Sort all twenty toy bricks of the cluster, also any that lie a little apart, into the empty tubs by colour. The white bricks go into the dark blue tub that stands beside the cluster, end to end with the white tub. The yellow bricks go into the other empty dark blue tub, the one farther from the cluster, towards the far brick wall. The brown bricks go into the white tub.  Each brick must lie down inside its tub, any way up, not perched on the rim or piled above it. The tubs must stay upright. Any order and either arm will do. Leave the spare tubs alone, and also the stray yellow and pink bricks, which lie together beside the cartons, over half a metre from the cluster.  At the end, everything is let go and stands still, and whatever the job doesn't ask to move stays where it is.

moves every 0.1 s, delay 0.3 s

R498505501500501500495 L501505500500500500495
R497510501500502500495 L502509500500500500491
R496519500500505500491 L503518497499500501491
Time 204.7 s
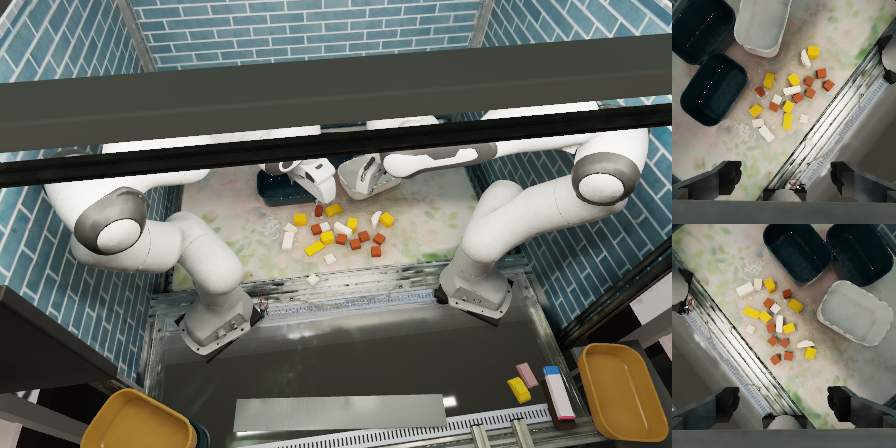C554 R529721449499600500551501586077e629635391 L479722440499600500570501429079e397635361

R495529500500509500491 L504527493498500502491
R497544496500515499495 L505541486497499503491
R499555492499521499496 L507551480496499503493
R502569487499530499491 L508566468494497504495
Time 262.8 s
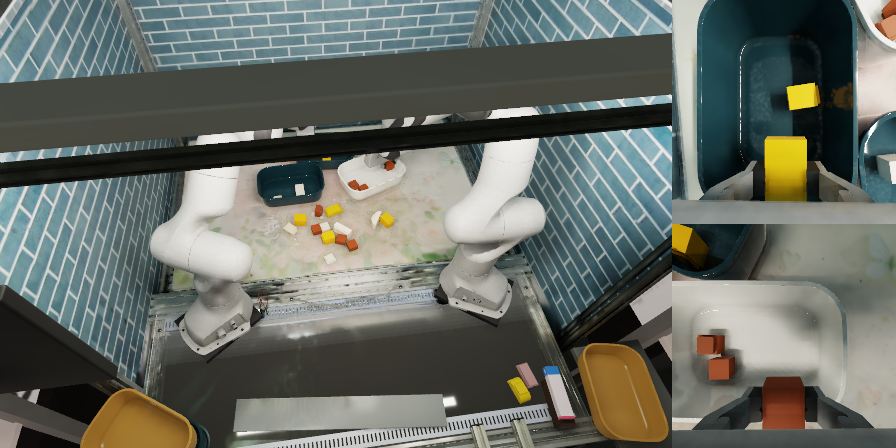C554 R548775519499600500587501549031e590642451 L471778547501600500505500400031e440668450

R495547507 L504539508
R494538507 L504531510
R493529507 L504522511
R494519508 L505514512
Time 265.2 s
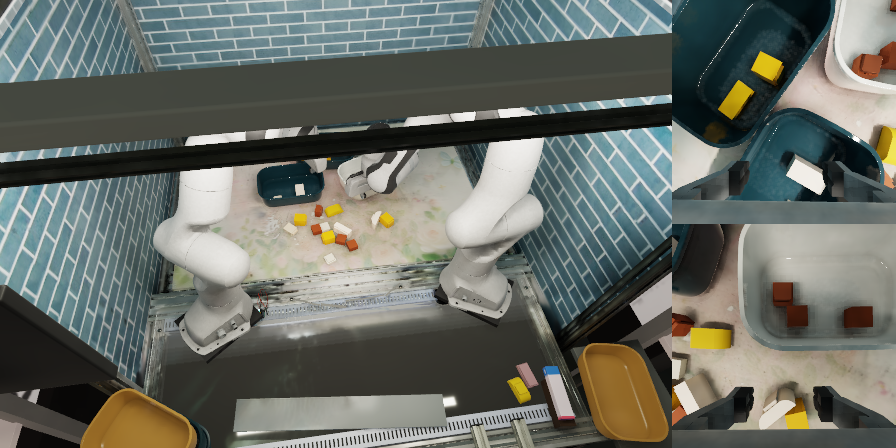C554 R528777479499600500589501546052e582636436 L471773511497600501572503431065e442646428

R464522426500505500500 L498504418500455497500
R472525442500504500500 L498522436500465497500
R478526458499503500500 L498538454500473497500
R488523479 L497541474500484498500
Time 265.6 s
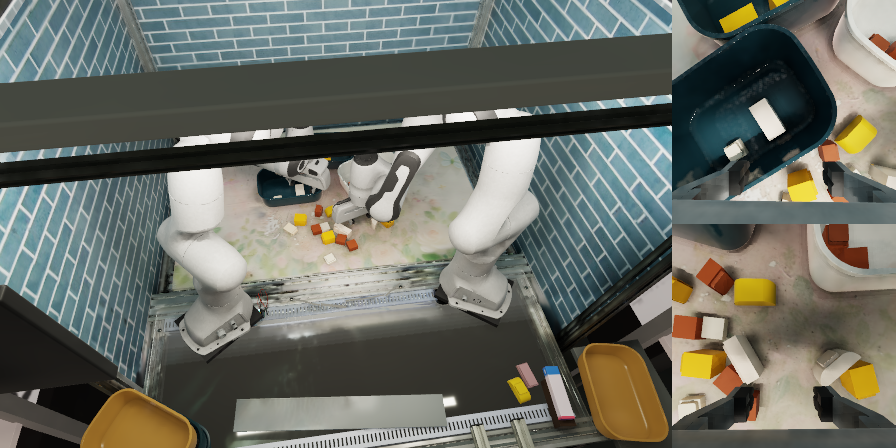C554 R518781454499600501590501543052e576636431 L469774484497600500596503472065e440638416

R494519494 L498539488500491499500
R495515502 L501529500500495500500
R495511505 L504519506
R493509503 L504512510
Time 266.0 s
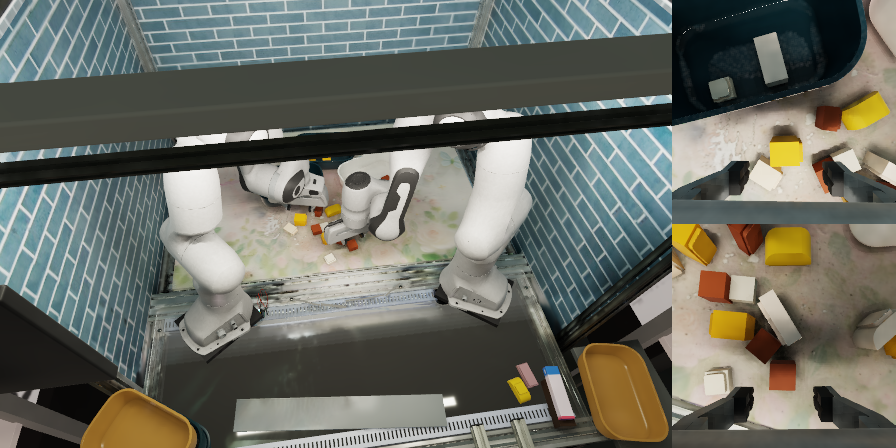C554 R515785442499600500591501542052e570638429 L467782469499600500600501493065e441637413

R492508502 L505507511
R492508501 L506505511
R492508501 L506505511
R494507501 L506506510
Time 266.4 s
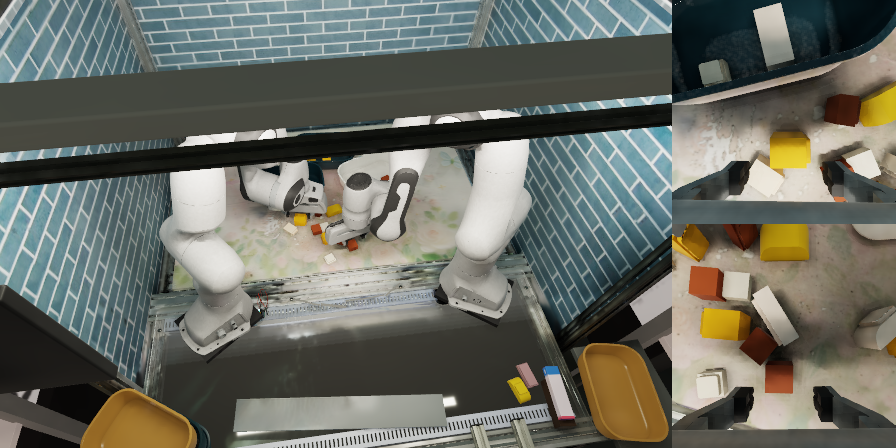C554 R515786443499600500591501541052e569639430 L467786468498600501600502494065e444639416

R496505501 L504506508
R498502501 L502506505
L500504502
R501497500
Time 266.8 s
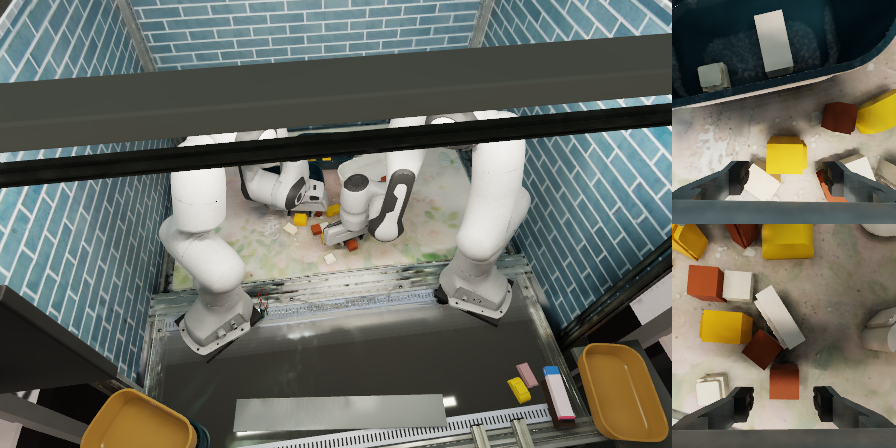C554 R513788443499600500592501540052e567640431 L468786470500600501600500497065e445640417

R501497500
R502497500 L499497499
R502497500 L499497499
R502497500 L499497499
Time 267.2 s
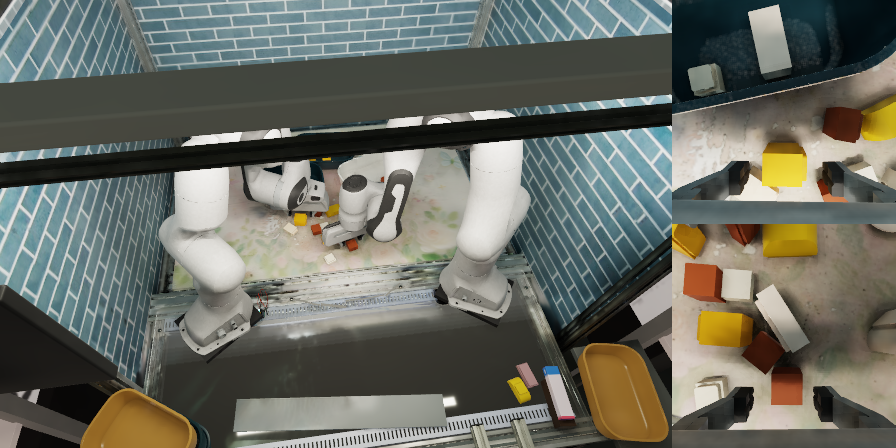C554 R513789443499600500592501540052e566641432 L468788471499600500600501496065e446642418

R502497500 L500497499
R502497500 L500497499
R502497500 L500497499
R502497500 L500497499
R502497500 L500497499
R502497500 L500497499
R503498499 L500497499
R502499499 L499498498
